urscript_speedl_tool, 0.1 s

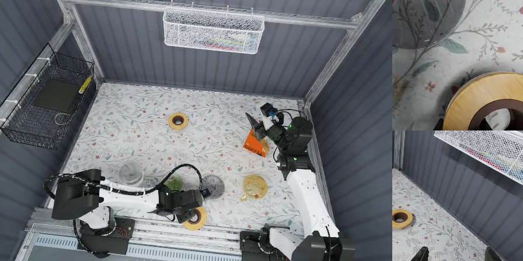R 222 625 481, -50 11 86, 80 -31 51, 51. L 2 926 221, 36 92 16, 42 -1 -91, 31. Camera 956, 2 84 54, 100 -3 0

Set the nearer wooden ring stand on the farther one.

speedl(in_tool([0.000, 0.000, 0.000, 0.00, 0.00, 0.00]), a=5) # right
rq_move(116) # right
speedl(in_tool([0.039, 0.007, -0.074, 0.00, 0.00, 0.00]), a=5) # left
rq_move(255) # left
